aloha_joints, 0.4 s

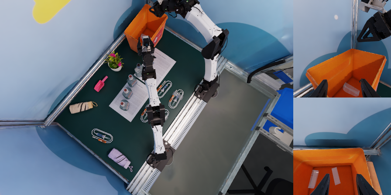R joints -12 123 130 -41 -10 -7, 589 -399 298, 83 0 -56, 1 -100 0, 40. L joints -45 151 132 26 0 0, 523 -221 254, 70 -70 12, -71 -71 0, 55. Camera 211 167 941, 11 -14 -98, -80 -60 0
[-0.786, 2.637, 2.312, 0.449, -0.008, 0.001, 0.59, -0.202, 2.146, 2.271, -0.720, -0.175, -0.127, 0.43]

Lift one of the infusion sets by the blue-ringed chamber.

[-0.768, 2.271, 1.882, 0.432, 0.071, 0.059, 0.60, -0.202, 2.146, 2.271, -0.720, -0.175, -0.127, 0.43]
